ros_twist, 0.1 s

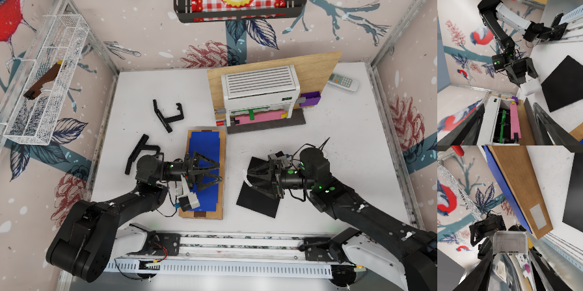R 189 -37 148, 6 96 -27, -50 -21 -84, 54. L 193 68 199, -4 -100 4, -24 -3 -97, 75. Camera 0 5 853, 39 8 -92, 3 -100 -8

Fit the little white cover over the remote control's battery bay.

right_twist: {linear: {x: 0.019, y: 0.022, z: 0.025}, angular: {x: 0.39, y: -0.32, z: 0.25}}
right_gripper: {position: 0.049}
left_twist: {linear: {x: 0.000, y: 0.000, z: 0.000}, angular: {x: 0.00, y: 0.02, z: 0.01}}
left_gripper: {position: 0.076}
